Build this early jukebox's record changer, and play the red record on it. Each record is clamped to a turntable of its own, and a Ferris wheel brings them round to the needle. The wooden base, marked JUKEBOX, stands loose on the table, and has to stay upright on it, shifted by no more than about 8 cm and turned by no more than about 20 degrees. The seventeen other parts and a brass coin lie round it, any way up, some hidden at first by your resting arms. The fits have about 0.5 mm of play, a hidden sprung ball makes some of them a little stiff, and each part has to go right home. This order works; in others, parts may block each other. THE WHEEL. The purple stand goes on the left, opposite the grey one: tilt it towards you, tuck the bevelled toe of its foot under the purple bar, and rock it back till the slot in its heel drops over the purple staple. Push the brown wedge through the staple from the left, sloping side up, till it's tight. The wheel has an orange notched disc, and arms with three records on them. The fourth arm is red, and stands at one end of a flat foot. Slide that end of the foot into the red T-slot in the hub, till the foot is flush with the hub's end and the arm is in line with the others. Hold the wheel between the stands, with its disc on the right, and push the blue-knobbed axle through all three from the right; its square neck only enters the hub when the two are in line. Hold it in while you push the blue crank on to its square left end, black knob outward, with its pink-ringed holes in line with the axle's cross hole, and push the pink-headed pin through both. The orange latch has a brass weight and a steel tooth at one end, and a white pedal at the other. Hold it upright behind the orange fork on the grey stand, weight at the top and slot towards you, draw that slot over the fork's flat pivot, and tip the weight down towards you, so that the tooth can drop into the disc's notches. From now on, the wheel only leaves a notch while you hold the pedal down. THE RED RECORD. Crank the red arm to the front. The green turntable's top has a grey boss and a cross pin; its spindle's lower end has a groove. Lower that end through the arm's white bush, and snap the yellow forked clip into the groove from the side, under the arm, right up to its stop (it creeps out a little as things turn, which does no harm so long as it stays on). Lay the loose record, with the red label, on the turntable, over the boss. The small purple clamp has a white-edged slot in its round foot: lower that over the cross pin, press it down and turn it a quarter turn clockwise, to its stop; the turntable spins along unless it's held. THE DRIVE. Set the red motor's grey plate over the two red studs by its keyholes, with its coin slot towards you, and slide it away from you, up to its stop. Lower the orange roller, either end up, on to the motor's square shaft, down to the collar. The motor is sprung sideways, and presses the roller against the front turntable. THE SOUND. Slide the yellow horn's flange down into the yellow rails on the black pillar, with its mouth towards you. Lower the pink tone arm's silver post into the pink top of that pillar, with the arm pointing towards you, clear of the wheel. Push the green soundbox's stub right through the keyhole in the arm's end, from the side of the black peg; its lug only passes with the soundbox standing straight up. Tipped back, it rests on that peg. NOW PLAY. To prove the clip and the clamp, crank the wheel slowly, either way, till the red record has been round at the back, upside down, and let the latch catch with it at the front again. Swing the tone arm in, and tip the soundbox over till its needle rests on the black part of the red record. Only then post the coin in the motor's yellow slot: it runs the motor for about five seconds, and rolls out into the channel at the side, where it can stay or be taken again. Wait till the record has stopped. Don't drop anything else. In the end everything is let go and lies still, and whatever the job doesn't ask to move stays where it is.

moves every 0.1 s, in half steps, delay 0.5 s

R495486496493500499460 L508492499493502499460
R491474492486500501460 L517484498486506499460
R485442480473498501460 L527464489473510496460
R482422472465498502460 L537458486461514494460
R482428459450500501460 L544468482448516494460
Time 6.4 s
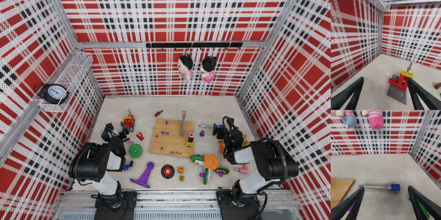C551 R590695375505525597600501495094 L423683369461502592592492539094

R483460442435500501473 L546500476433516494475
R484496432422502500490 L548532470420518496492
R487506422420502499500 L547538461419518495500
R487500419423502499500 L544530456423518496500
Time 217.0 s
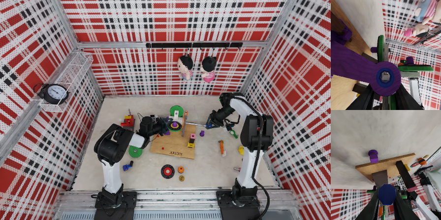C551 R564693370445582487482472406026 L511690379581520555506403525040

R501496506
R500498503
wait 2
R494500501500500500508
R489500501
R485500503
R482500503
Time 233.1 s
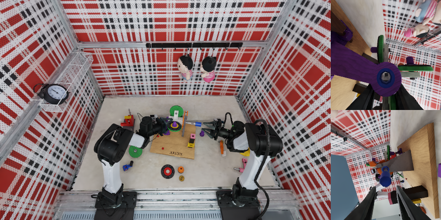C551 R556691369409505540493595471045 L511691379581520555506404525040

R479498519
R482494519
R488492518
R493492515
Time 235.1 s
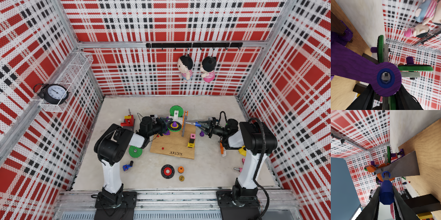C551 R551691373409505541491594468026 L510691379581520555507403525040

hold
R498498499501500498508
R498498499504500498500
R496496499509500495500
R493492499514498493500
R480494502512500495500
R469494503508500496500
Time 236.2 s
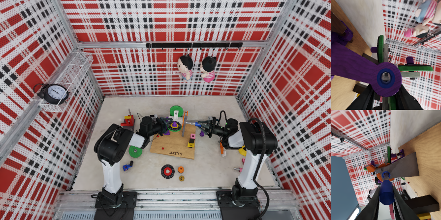C551 R550691373409506541494596472026 L510691379581520555506404526040

R481496508
R484496507
R482498506
R482498506
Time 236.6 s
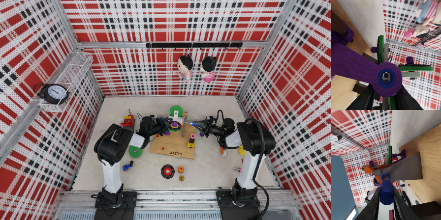C551 R545691374409506542495596474026 L510691379581520555506404526040

R481498505
R481498508
R481498508
R486498507
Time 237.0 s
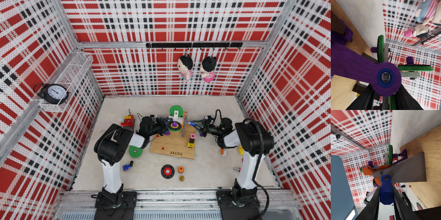C551 R542691374409507542495596474026 L511691379581520555506404526040

R492500506
R496500505
R496500505
R496500505
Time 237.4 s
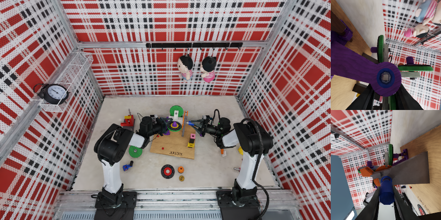C551 R540691375409507542495597474026 L511691379581520555506404526040

R496500505
R497500503
hold
hold
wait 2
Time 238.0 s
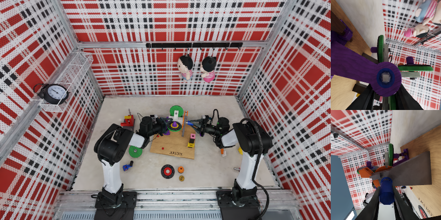C551 R539691375409507541495597474026 L511691379581520555506404526040

hold
L498500499500500500516
L498502499500500500516
L500502500500500500515
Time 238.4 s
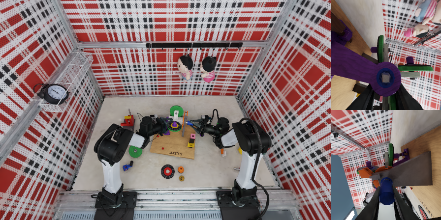C551 R538691375409506541495597475026 L511691379581520555506403525040

L498514496495500503500
L498514496495500503500
L498514496493500502500
L498514496495500503500
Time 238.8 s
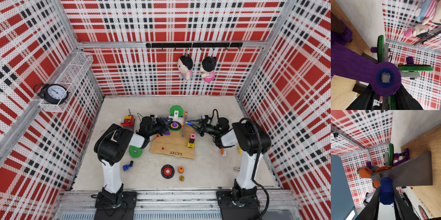C551 R538691375409506541495597474026 L511690379582518555506403524047

L498514496495500503500
L498514496495500503500
L498514496495500503500
L498514496495500503500
L497514497495500503500
L497514497495500503500
L498512496495500503500
R494496498502498501500 L500512497
R491496495502496501500 L500512497
R488496493502494501500 L498510499
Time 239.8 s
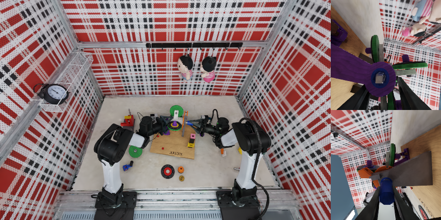C551 R538691375409506541495596474026 L511689379582517555505403523055

R482496493502494501500 L498508499
R475496495502494501500 L498506499
R473496496 L500504500
R474496497 L500504500
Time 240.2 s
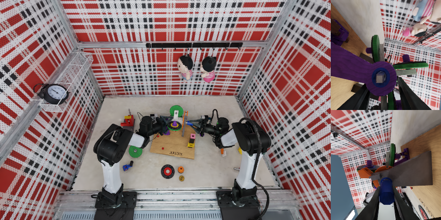C551 R538691375409506541495596474026 L511689379582518555506403524055

R477496497
R479496493
R479496493
R479496493
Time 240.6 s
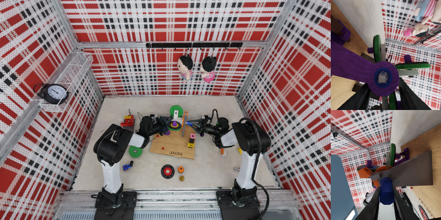C551 R538691375409506540495596474026 L511690379582519555507403525055

R479496493
R479496493
R479496493
R485498496502496501490
R491498498500498500490
R497498500
R500500500500500500490
R499500502500500500524
R497500500500500500525
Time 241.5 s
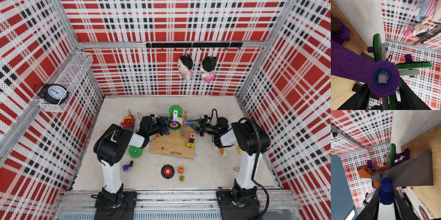C551 R537691375409506540495597474026 L511690379582519555507403525055

R498500499500500500518
R498506493
R498506490
R498506490
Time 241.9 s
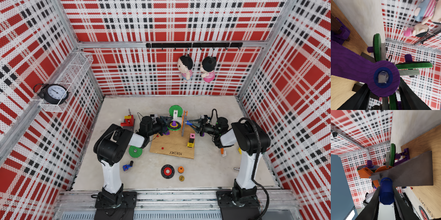C551 R537691376409506540495597474029 L511690379582519555507403525055

R498506490
R498506490
R499506492
R499506492
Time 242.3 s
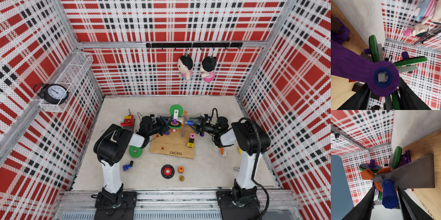C551 R537690377409505542494597476049 L511690379582519555507403525055

R499504494
hold
hold
hold
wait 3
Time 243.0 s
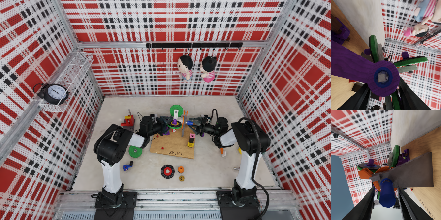C551 R537691376409506541495597475049 L511690379582520555507403525055

L485496490
L470492480
L447486464
L433466455504504498500
L442460460507504498500
L453446459510518500500
L461438453512530505500
L457448477504538508500
L455466502494544513500
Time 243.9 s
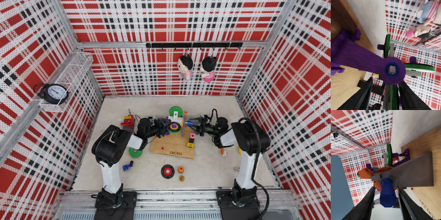C551 R537691376409506541495597475049 L506692375581522555507404527055

L460496532480540515460
L466518542470534514460
L468546539460530514464
L477548515461524509484
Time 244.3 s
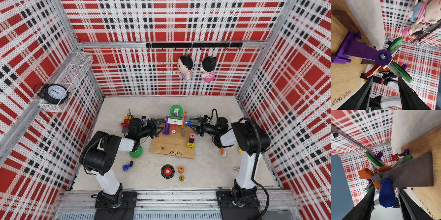C551 R537691376409506541495597475049 L496685371584520551509403522055

L494552513465518502500
L510554510467516493500
L517548517472512490500
L527538502479510485500
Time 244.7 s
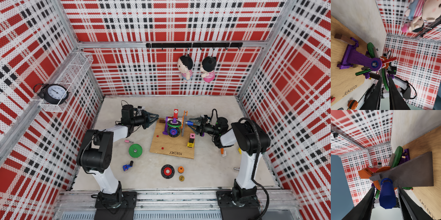C551 R537691376409506541495597475049 L489680382588527539519404522010

L534520487485508480500
L536504485492506478500
L537506481492506481500
L532504483491506482500
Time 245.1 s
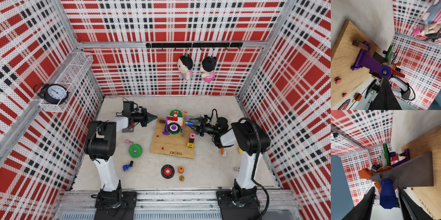C551 R537691376409506541495597475049 L487692388590534527523410537000

L527500486493504484500
L523498488494504485500
L521502487495504488500
L521502487495504488500
